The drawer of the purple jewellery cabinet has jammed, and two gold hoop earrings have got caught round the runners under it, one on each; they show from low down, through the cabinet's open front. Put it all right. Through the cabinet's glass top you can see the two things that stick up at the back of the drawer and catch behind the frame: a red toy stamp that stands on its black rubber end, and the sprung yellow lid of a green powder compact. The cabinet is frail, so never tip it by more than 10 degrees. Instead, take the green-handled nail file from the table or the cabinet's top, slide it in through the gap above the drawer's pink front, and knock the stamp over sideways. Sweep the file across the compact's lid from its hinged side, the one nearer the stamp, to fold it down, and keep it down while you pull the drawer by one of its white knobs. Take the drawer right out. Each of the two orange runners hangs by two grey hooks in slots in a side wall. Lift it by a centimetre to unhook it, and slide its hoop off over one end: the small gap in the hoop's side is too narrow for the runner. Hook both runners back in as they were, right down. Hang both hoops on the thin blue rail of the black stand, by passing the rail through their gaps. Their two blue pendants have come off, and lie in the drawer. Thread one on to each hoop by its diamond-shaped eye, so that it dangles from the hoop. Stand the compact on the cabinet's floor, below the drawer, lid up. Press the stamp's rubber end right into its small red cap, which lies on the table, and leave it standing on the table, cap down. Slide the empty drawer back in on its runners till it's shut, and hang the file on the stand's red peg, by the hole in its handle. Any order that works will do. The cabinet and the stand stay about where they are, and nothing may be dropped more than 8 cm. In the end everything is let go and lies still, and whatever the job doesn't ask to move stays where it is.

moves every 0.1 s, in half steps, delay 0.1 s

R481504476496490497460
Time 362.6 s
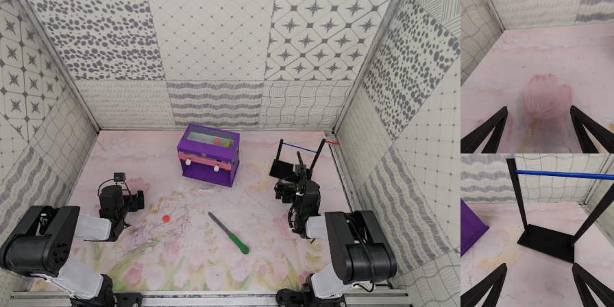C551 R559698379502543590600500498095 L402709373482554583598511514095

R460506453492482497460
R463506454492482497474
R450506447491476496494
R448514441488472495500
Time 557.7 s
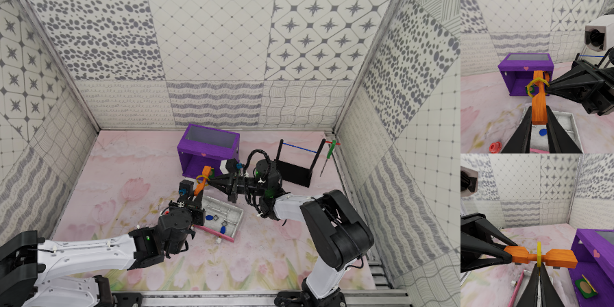C551 R483669360402507517517501599004 L476668350526524594596499473021

R496510500
R495510498
R495510498
R495510498
R495510498
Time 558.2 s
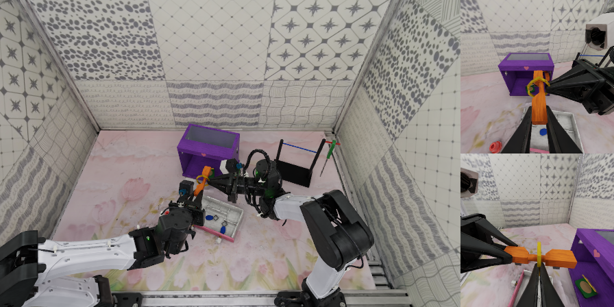C551 R483669360402507517517501599004 L476668350526524594596499473021

R495510498
R496508500
R498506501
R500504500
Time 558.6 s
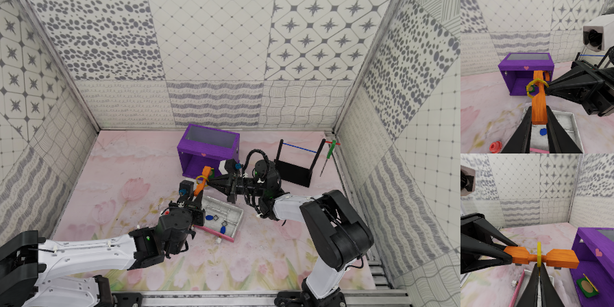C551 R482670359402508517517502598004 L476668350526524594596499473021

hold
hold
hold
hold
R502500499501498502496
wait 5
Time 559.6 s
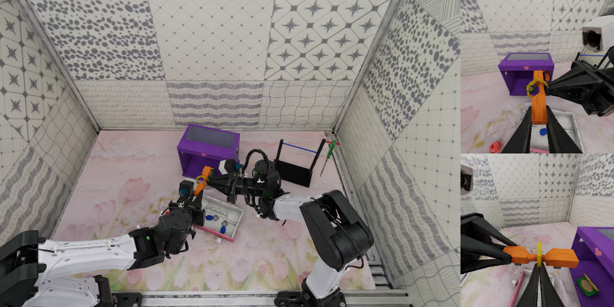C551 R482670360402508518518502598004 L476668350526524594596499473021

hold
R502506499
R501506497
R501508497
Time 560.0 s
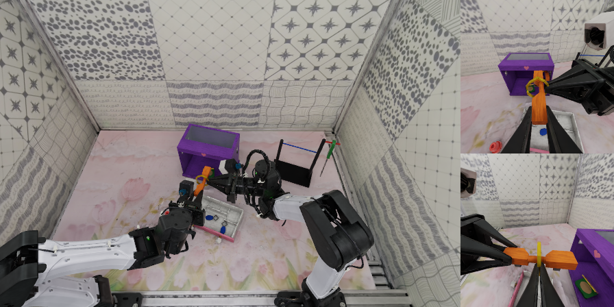C551 R482669360402507518518501598004 L476668350526524594596499473021

R501508497
R501510497
R499510498
R501510497
R501510497
R502510499
R502510499
R502510499
R504512498495498498496
R505514497492498497496
R505514497492498497496
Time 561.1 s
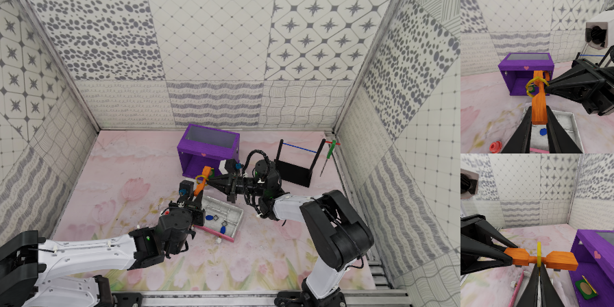C551 R482669359402507517517500599004 L476668350526524594596499473021

R504514498494498496496
R504514498494500496496
R502514499494500496496
R502514499494500496496
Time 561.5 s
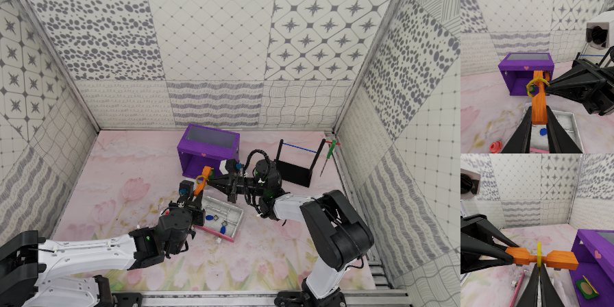C551 R482669359402507516516501599004 L476668350526524594596499473021

R502514499494500496496
R502514499494500496496
R502514499494500496496
R502514499494500496496
R503512501
R502508499
R502506499
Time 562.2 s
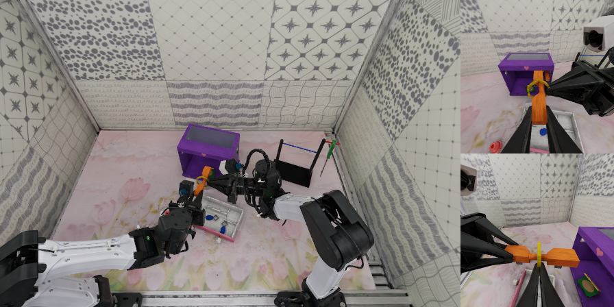C551 R483670359402508516516503599004 L476668350526524594596499473021

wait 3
R503504510500506500496
R505504520502512499496
R507504528501518497496
R509506536501524497496
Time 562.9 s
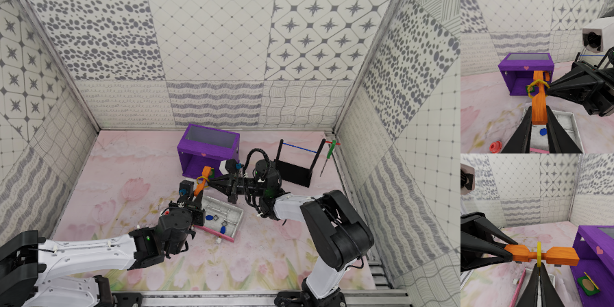C551 R483671360402509517517503598004 L476668350526524594596499473021

R511506539503526496496
R512506541503528496496
R514506540503528496496
R514506540501528497496
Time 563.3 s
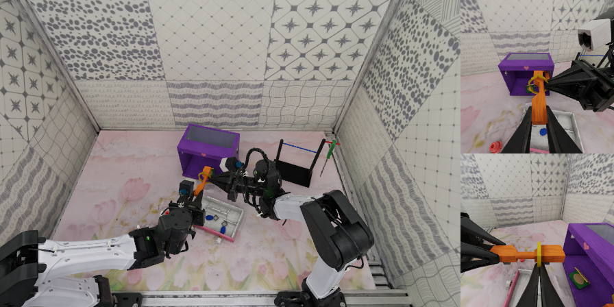C551 R484671364404510526527502596004 L476668350526524594596499473021

R515506539501528497496
R517506538503528496496
R515504535503526496496
R514504527501520497496
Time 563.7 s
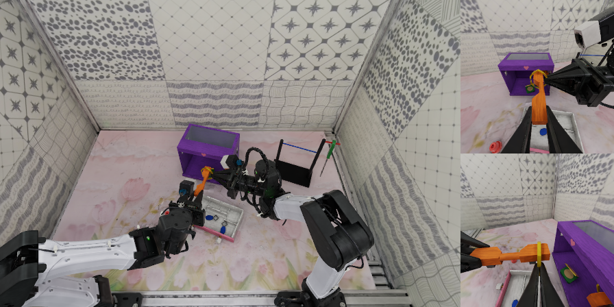C551 R485672368408511536537501593004 L476668350526524593596500473021

R513504525501518497496
R513504525501520497496
R514504529501520497496
R516504528501522497496
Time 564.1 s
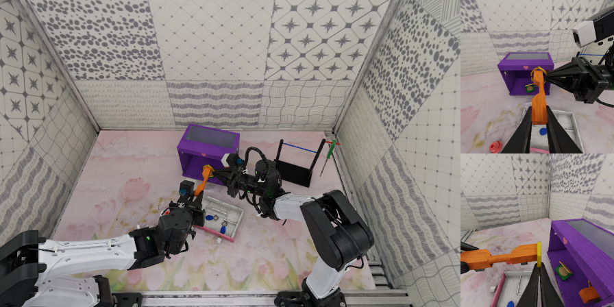C551 R487672371410512542543500590004 L476669350526524593596500473021

R514504522502516499496
R511502517502512499496
R507502510502510499496
R505502509502508499496
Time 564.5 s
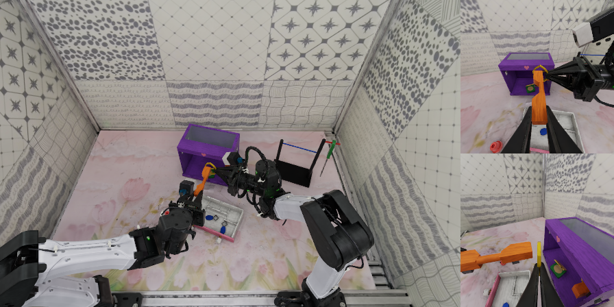C551 R488673373413513547547500588004 L476669350526524594596500473021

R504500507502506499496
R504502507
R503500505
R503500505
R503500505
R503500505
R503500505
R503500505
R502500504
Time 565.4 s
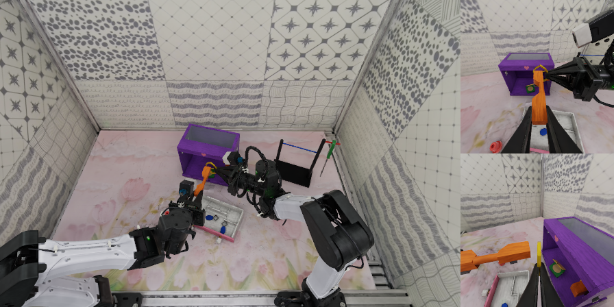C551 R488673374413513548549500587004 L476668350526524594596500474021

hold
hold
hold
hold
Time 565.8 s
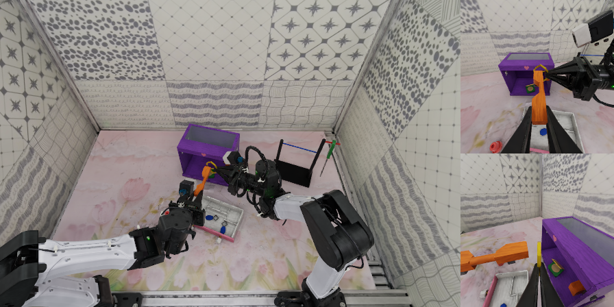C551 R489673374414513550550500587004 L476668350526524594596500474021

hold
R526496489
R551494476
R572484466500502500496
R577466457504502500496
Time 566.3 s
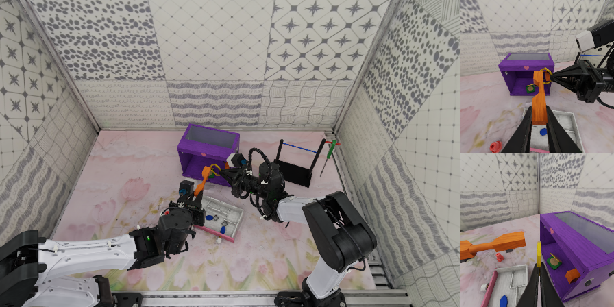C551 R494675373416516552553501585004 L476668350526524594596500474021

R566462453504500500496
R562472446498506496496 L496504505504500512490
R560484442492512493496 L491508509506500524490
R557490444488516490496 L488510513506502530490
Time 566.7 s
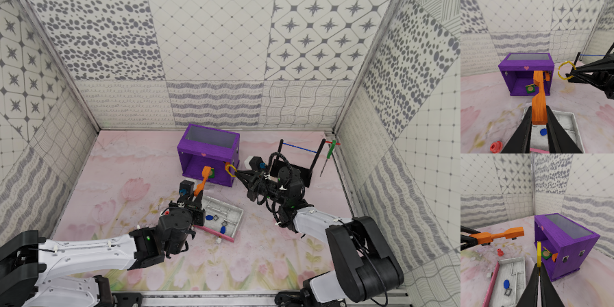C551 R506669367419514557558499582004 L476668350526524594596501473021

R563492448486522489496 L485516514507502537490
R569500451482526487496 L482522518508500543490
R569510454478526487496 L484524517507502541490
R569514451477528485496 L484526517507502544490
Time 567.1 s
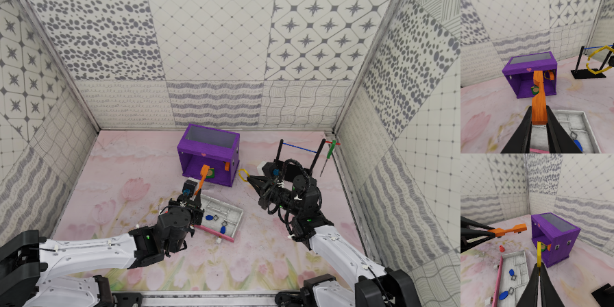C551 R516663358426517565566498575004 L475669352524524594595516472021

R570520449475528486496 L482524518509500545490
R567522450475528486496 L486522516508500543490
R567520450475526486496 L483524520508500547490
R563518452475526486496 L478522523510500551490
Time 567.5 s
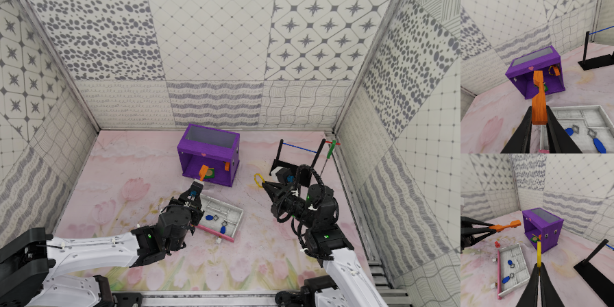C551 R527661351438523575576497564004 L473672354521524595589535472021

R545512466479518490496 L474524524511500557490
R523506479486510494496 L474526524512500559490
R508504489492502497496 L474526524513500561490
R502496495 L475522526513500561490
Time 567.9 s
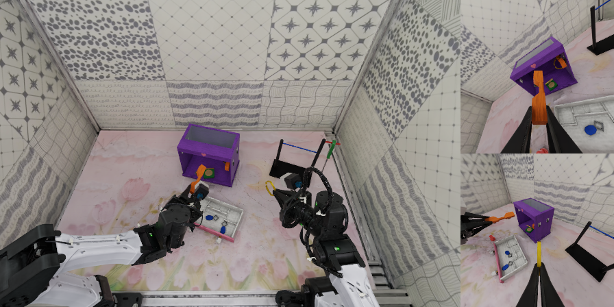C551 R534663346447533578582499557004 L470675357516524596577557473021

R501488497 L475520526515500560490
R499484498 L477518525515500560490
R499484498 L474518524514500558490
R499484498 L474516524514500558490
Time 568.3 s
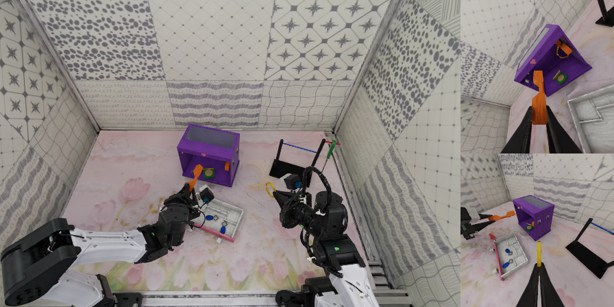C551 R534664346447534578583500556004 L467678360511522597557578476021

R499484498 L475514526514500558490
R499484498 L477514525514500558490
R499484498 L477516525514500558490
R499484498 L477514525516500557490
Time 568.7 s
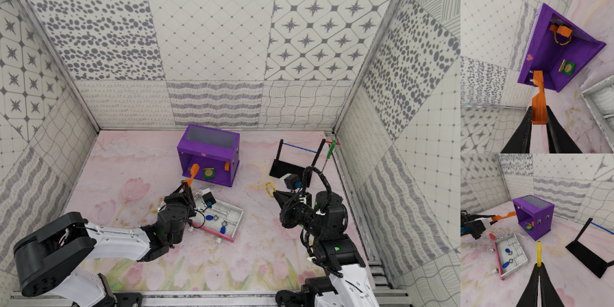C551 R534664346447534578583500556004 L464681364507519598533592480021

R499488498 L480516539517500556490
R497492499 L482516552519500555490
R496492497 L493514571522502538490
R496492497 L507504584523504522490
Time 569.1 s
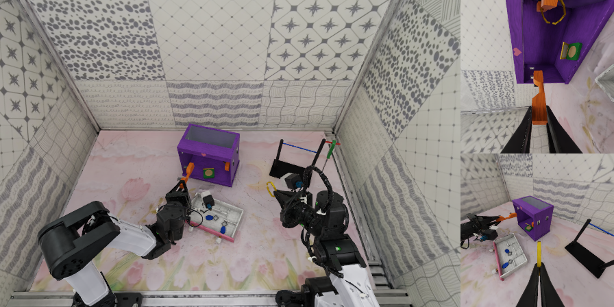C551 R534663346448534578583499556004 L459687369501515599505599485021

R496492497 L520490593527506509490
R496490497 L523478567522506500490
R496490497 L522482565521508498490
R496490497 L519490564518508495490
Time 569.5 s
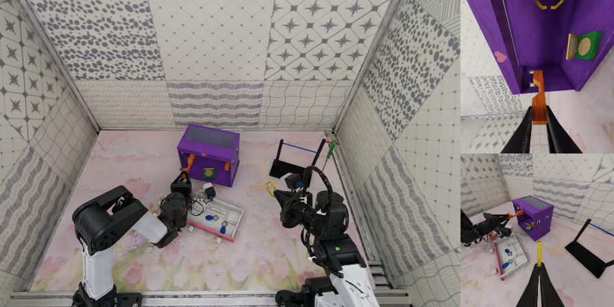C551 R534663346448534578583499556004 L460689382500507600497600493021

R496492497 L515498560514506497490
R496492497 L508500552508506498490
R497492499 L509498545506510499490
R497494499 L508496547505512497490
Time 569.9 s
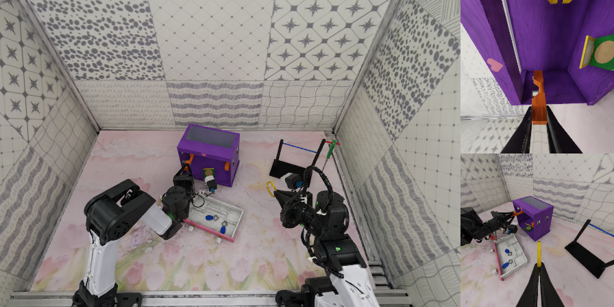C551 R534663346447534578583499556004 L461689390502501600498600499021

R497494499 L507504546503510501490
R497494499 L507510537499510503490
R497494499 L511512526497510504490
R497494499 L511516521497508504490
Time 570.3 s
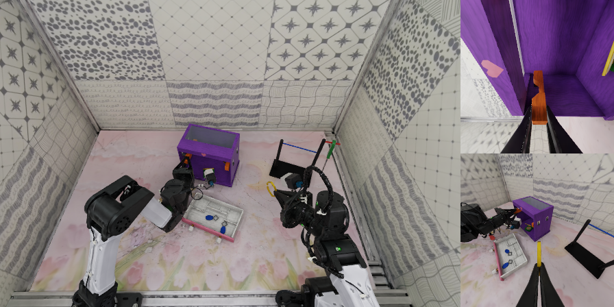C551 R534663346448534578583499556004 L461686396505498600500600502021

R497496499 L509520522496508505490
R496496497 L506518526496506502490
R496496497 L505518527496506502490
R497496499 L505518527496506502490
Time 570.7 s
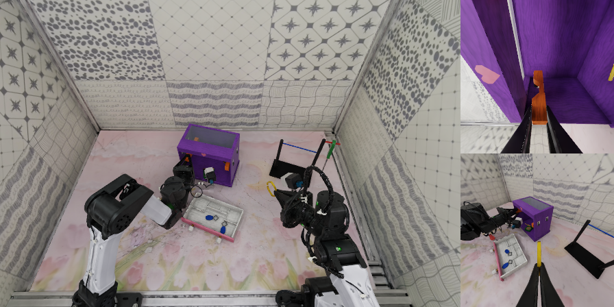C551 R534663346447534578583499556004 L461686399507497600500600503021

R497496499 L506520521495506503490
R497496499 L505520515495506503490
R497496499 L505518511495504503490
R497498499 L505518509
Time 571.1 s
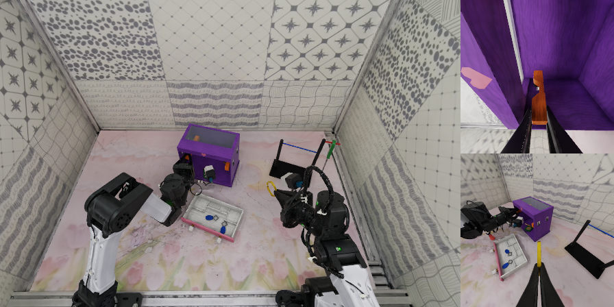C551 R534662346447533578583499556004 L461686401509498600499600502021

L504516507
L504514507
L502514508
L502514508
L502514508
L504514507
L502514508
L502512508
L502512508
L502512508
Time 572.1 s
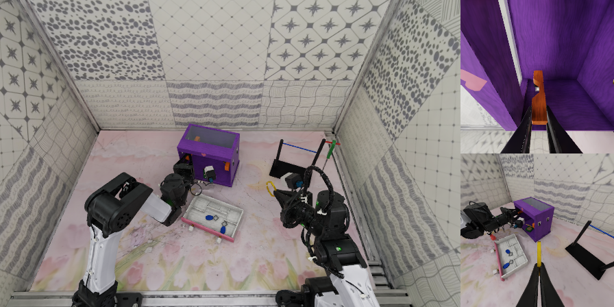C551 R534662346447533578582499557004 L461687401510499600499600501021

L501512506
L503512505
L503512505
L503512505
L501512506
L501512506
L500510504
L500508504
L502506504
L502506504
L502506504
L502506504
L502506504
L499506503
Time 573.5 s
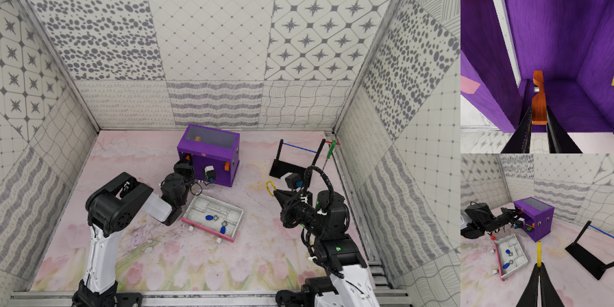C551 R534662346447533578582499557004 L462688401510499600499600501021

L498506501
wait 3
L500504500
L500506500
L500506500
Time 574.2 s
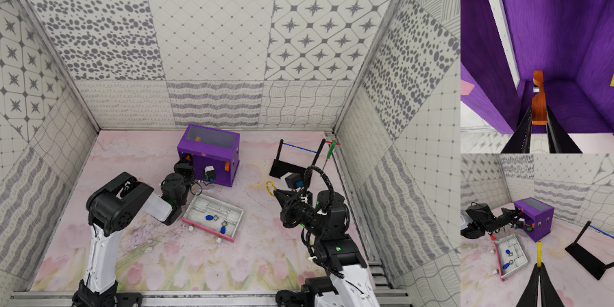C551 R534662346447533578582499557004 L462689402510500600498600500021

hold
hold
hold
L500496500
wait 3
L500496500
hold
hold
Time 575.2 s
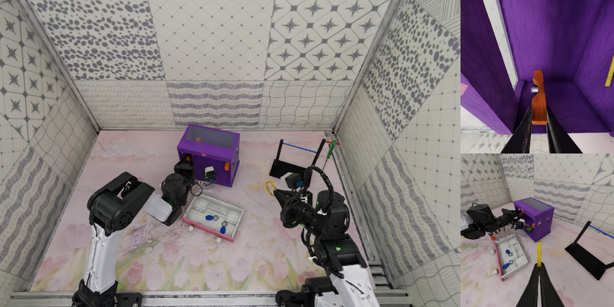C551 R534662346447533578582499557004 L462689402510500600498600500021

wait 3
L500496500
L500492500502500499490
L500492500
L500492500
L500492500
L500494500
L500494500
L500494500
L500492500
L500494500
L500494500
L500494500
L500494500
L500494500
L500494500
L500494500
L500494500
L500494500
L500494500
L496494500502496499490
L489496501502494499490
L485496501502490499490
L482496500500488500490
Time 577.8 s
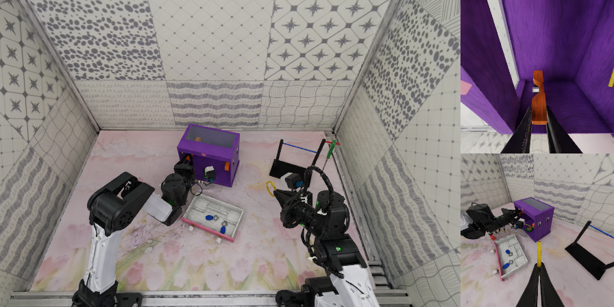C551 R534662346447533578582499557004 L462689402510499600499600501021

L479498502500486500490
L478498500500486500490
L478498500500486500490
L476498501500486500490
